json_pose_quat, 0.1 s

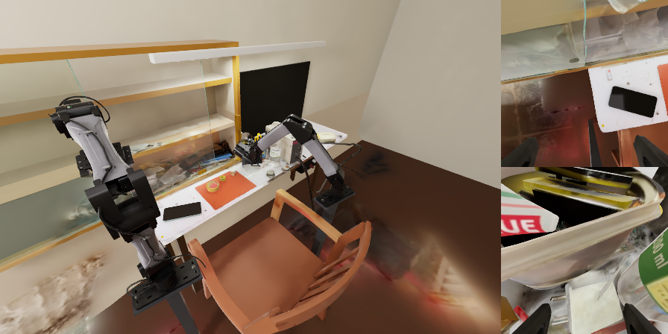R 471 -209 23, 69 -49 -53, -52 -85 11, 70. L 273 444 307, 48 0 -88, 0 -100 0, 90. Camera -402 326 689, 70 -42 -58, -51 -86 0
{"right": {"position": [0.471, -0.209, 0.023], "rotation": [0.177, 0.848, -0.211, 0.452], "gripper": 0.070}, "left": {"position": [0.273, 0.444, 0.307], "rotation": [0.001, -0.969, 0.000, -0.246], "gripper": 0.090}}

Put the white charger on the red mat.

{"right": {"position": [0.470, -0.208, 0.022], "rotation": [0.175, 0.850, -0.209, 0.450], "gripper": 0.067}, "left": {"position": [0.274, 0.444, 0.307], "rotation": [0.001, -0.969, 0.000, -0.245]}}
